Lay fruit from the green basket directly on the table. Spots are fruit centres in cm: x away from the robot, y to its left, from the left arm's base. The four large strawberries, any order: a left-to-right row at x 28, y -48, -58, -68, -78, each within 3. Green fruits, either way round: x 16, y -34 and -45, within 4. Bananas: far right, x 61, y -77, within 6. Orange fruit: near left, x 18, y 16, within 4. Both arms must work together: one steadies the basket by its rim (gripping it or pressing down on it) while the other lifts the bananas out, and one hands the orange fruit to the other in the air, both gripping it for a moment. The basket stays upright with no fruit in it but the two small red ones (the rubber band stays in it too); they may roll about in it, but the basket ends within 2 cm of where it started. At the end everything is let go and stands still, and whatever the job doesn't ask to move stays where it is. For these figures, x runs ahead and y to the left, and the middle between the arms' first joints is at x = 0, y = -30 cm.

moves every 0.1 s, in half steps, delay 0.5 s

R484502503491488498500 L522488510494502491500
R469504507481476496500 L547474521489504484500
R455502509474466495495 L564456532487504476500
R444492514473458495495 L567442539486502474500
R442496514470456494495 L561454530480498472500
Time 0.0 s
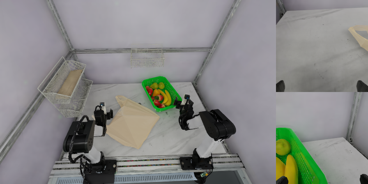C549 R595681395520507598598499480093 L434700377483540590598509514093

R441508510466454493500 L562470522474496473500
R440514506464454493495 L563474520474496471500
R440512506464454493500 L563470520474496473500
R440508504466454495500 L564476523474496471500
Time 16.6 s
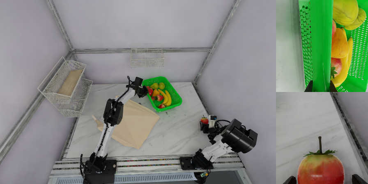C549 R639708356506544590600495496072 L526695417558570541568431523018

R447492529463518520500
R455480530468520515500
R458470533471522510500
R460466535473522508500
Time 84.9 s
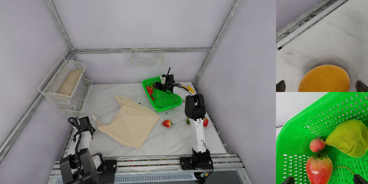C549 R544694437447561558582555517076 L403709325445581520551513585091

L495502495
hold
hold
hold
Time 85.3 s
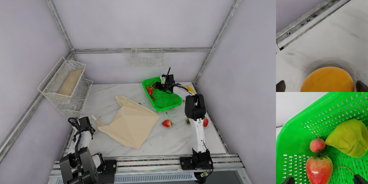C549 R544694437447561558582555517076 L402710324444581518550516585091

hold
hold
R480518502 L508486500
R460536504 L514470499
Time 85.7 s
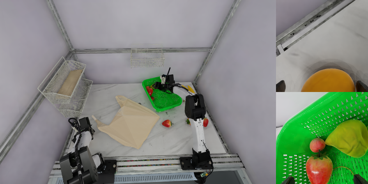C549 R544694437447561558582555517076 L401710323442580516549518585091

R447554511 L522442499
R437574511 L527416505
R451562512 L523426503
R469540517 L527430492
R478518523 L533432483495494495500
R481508526507504503500 L534422489497496496500
R478518521 L524440489
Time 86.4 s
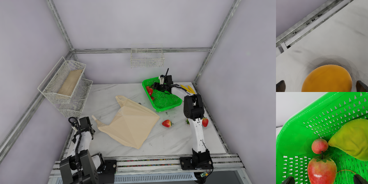C549 R538699437446561558582555518076 L403704323442580517550518585092

R476528513 L515470483498494498500
R478528511 L510490481495494497500
R480522510 L508490490
R486512509 L505488497
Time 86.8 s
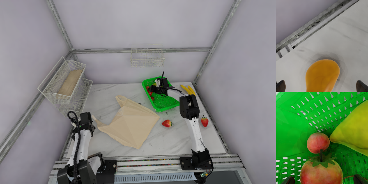C549 R535705438447562557582555517076 L406695324442580518550518585092

R489506508 L504486501
R491508506 L502486502
R491508506 L502490502
R491508506500502500495 L500496500
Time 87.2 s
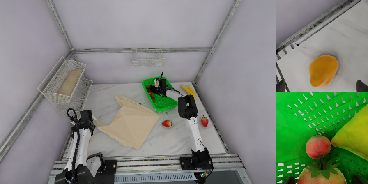C549 R532708440446562558582555517076 L408691323442580516549518585092

R493506504500500500495
R494506501500500500491
R498504500500500500491
R500502500500500500491
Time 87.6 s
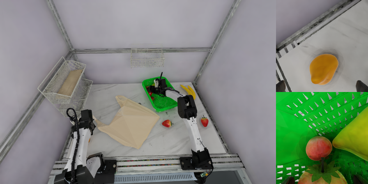C549 R532708440447561558582555517076 L408689323442580516548518586092

R500500502500500500491
R500500500500500500491
R500498500500500500491
R502498500500500500491
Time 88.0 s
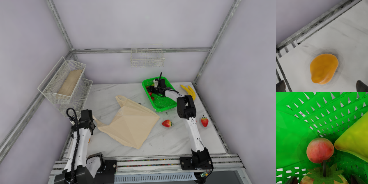C549 R531709440447561558582555517064 L408689322442580516548518586092

R502500500500500500491
R502500500500500500491
R502500500500500500495
R502500500500500500495
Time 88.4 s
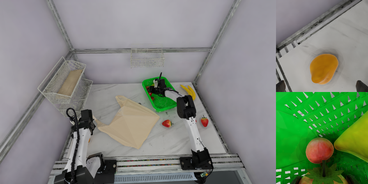C549 R531709441447561558582555517056 L408689322442580516548518586092

R502480500500500500495
R502460500500500500506
R504430499
R505402497
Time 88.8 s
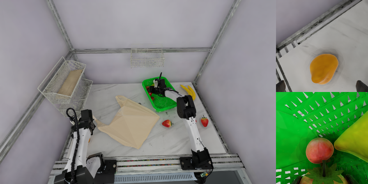C549 R531709441447561558582555517055 L408689322442580516548518586092

R507390496
R514386491
R518384488
R520392486
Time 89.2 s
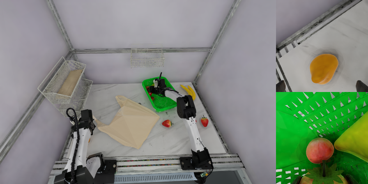C549 R531708441447562558582555517055 L408689322442580516548518586092

R518402486
R518414490
R519422492
R519424492
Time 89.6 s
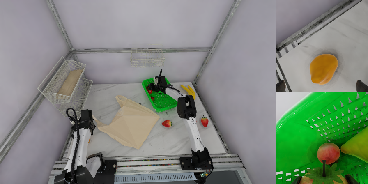C549 R531700441447563557582555516055 L408689323442580516548518586092

R516424490
R516420490
R515414493507498503500
R513418493507498503500
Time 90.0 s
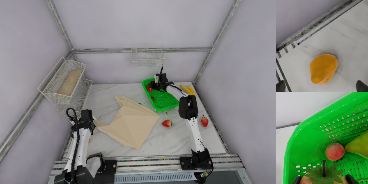C549 R531694440447563557582555516055 L408689323442580516548518586092

R513424493507498503500
R511432492507498503500
R511436492507498503500
R511438494507498503500
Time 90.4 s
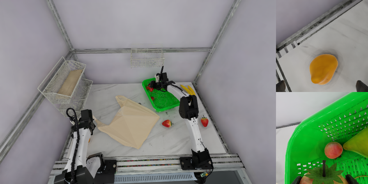C549 R533692439448564556583554515055 L408689323442580516548518586092

R511438494507498503500
R509442494507498503500
R505460497504498501500
R500486498
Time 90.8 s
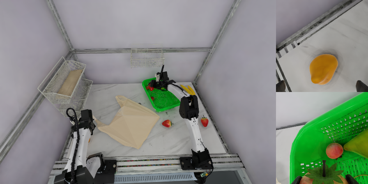C549 R533690439448564557583554515055 L408689323442580516548518586092

R496510499
R497520496
R498520498
R498518500
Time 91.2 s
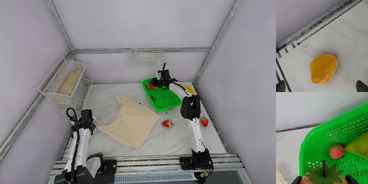C549 R535681439447561559582555516055 L408689323442580516548518586092

R498518500
R498516500
R498516500
R498516502
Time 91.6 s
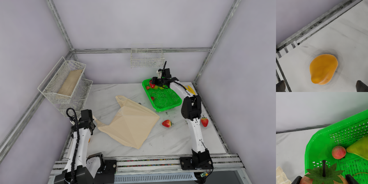C549 R534680439447561559582555517055 L408689323442580516548518586092

R500516502
R516512476501492496500
R529506451502486491500
R540494428504480489500
R547442429517476492500
R546406435527474494500
R543402434529472494500
R539422431525472493500
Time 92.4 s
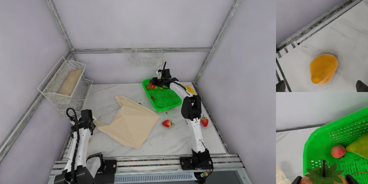C549 R536688435447565554583553517055 L408689323442580516548518586092

R538446427518472490500
R541460422514472489500
R542464418512472489500
R545466411510472490500
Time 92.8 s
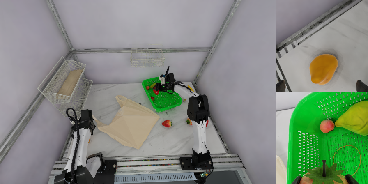C549 R544684423445568549583548527055 L408689323442580516548518586092

R544466407510470488500
R544470405510470488500
R541476404508470488500
R542486399506470489500
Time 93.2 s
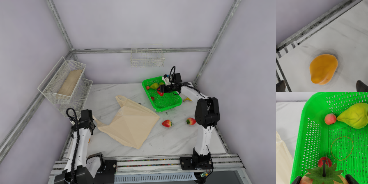C549 R550680415443567548582542539055 L408689323442580516548518586092

R542490399504470489500
R542496397501470487500
R540496396501470487500
R539498394502470489500
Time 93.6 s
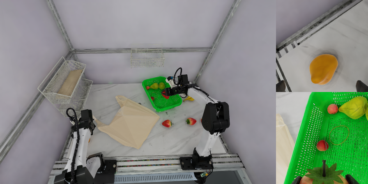C549 R558676403442568544579535551055 L408689323442580516548518586092

R539500392502470489500
R539500392500470490500
R536502390500470490500
R536510390500468490500
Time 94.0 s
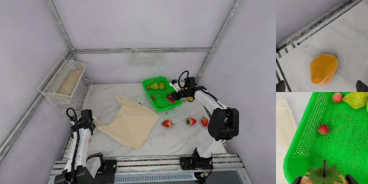C549 R567674390442571539573526563055 L408689323442580516548518586092

R536518388498468488500
R528540400498466488500
R518558410498464488500
R509578427496466489500
